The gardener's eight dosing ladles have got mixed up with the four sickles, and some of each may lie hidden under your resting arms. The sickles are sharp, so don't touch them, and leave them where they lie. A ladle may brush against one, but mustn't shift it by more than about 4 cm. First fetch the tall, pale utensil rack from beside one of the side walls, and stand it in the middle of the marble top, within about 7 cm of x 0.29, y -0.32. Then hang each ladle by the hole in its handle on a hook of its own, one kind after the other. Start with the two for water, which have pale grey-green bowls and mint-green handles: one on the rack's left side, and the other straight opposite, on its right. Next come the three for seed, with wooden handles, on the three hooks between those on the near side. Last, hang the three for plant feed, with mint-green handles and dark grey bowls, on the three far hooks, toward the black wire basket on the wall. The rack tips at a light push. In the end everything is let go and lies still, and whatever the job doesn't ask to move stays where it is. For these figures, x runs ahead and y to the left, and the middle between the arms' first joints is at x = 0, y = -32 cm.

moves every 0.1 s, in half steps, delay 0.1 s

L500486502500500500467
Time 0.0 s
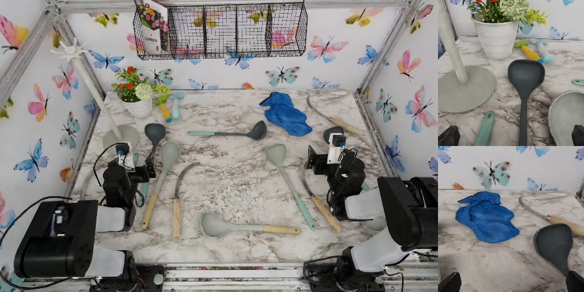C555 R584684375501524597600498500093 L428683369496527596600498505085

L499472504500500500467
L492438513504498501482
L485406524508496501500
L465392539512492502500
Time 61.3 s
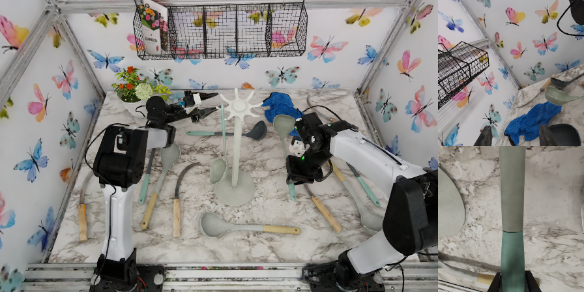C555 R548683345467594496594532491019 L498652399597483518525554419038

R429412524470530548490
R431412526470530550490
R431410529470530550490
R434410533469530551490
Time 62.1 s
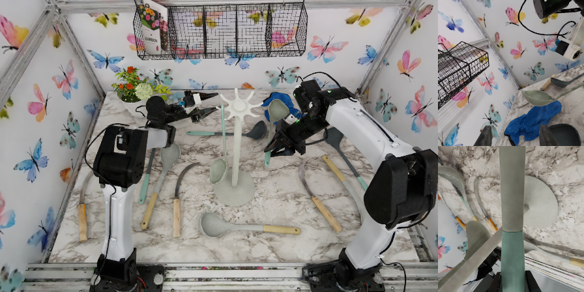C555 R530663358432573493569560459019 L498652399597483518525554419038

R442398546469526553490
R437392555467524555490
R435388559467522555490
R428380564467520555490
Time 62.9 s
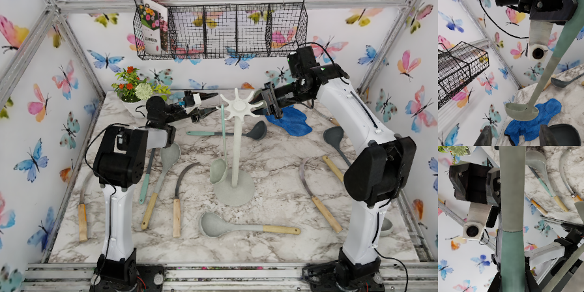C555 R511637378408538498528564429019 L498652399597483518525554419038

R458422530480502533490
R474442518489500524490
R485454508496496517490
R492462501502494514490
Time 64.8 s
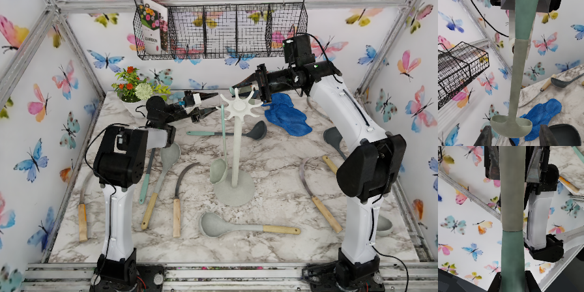C555 R506628382403524497518561423019 L498651399597483518525554420038

L549488501508510497500
L542494498506510497500
L540498497504508499500
L534496497504506499500
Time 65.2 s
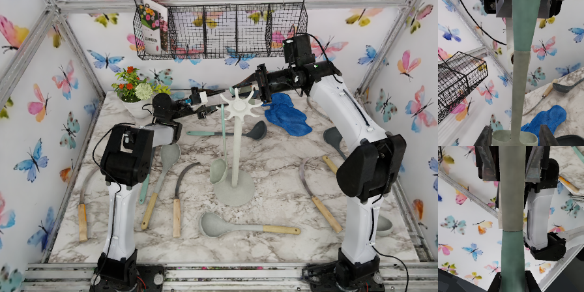C555 R506628382403524497518561423019 L505649400597481512521559422038

L534494497504508499500
L528496500502506500500
L526502498500506500500
L522506499
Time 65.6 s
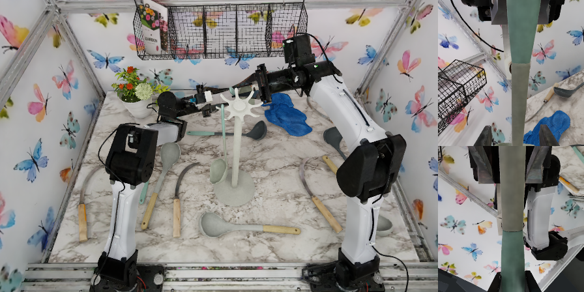C555 R506628382403524497518561423019 L508648400597479509520561424038

L522504499500504500500
L522504499
L522504501500504500500
L522502501500504500500
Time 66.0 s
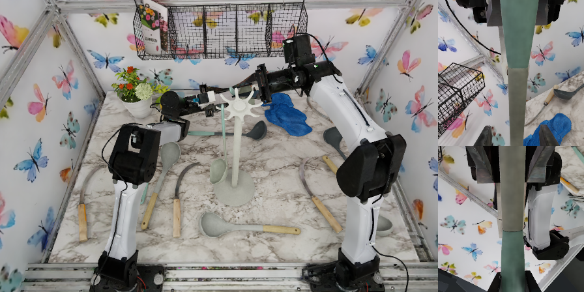C555 R506628382403524497518561423019 L511647400597479507519563425038

L518504502498504500493
L514506500496504501493
L510506499
L508506499
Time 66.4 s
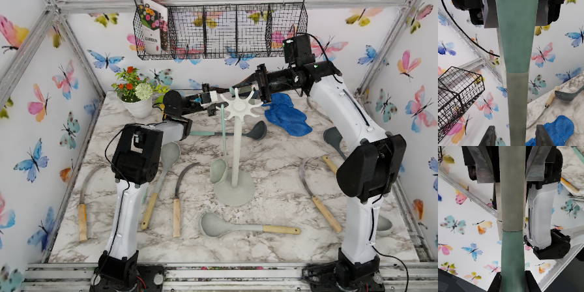C555 R506628382403524497518561423019 L512647400597478506519564425031

L506506497
L506506497
L506506497496502501493
L506504499496502501493
L504504499
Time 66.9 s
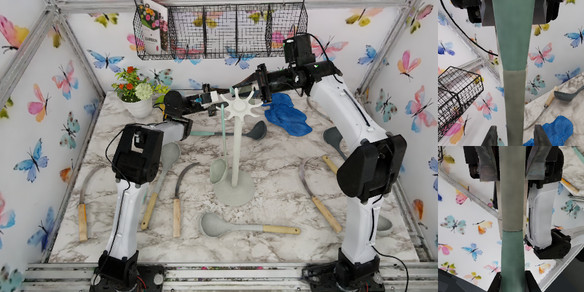C555 R506628382403524497518562423019 L513648400597478506518563425025

hold
hold
hold
L498500500500498500475
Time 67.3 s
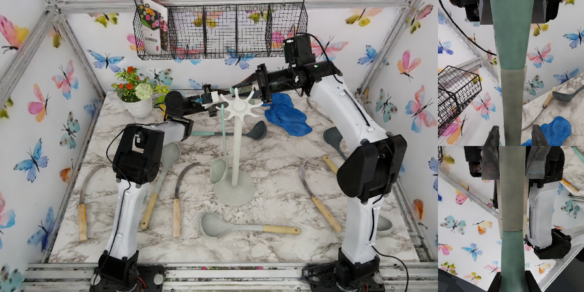C555 R506628382403524497518561423019 L513648400598479505518562424019

L498500500500498500475
L498500500500498500488
L498500500500498500488
L498500500500498500488
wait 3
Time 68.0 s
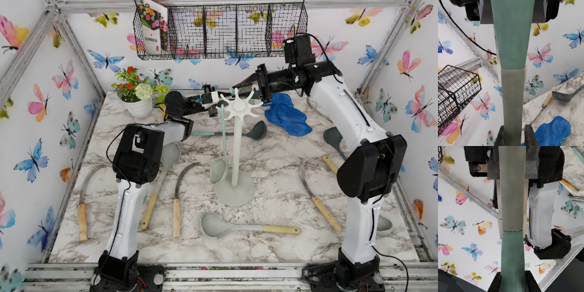C555 R506628382403525497518561423019 L513648400598479506518562424013

hold
L500496500
L500496500
R498496500 L500494500
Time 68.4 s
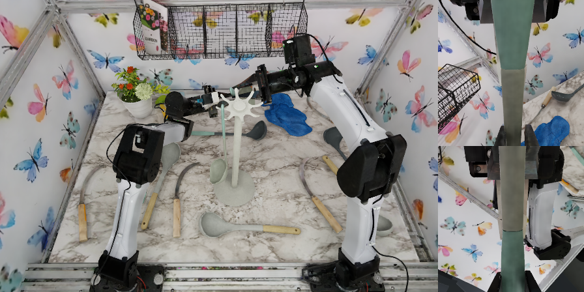C555 R506628382403525497518561423019 L513649400598479506518562423013

R498494500 L498494500
R498494500 L500494500
R498496500 L500492500
R498494500 L500494500
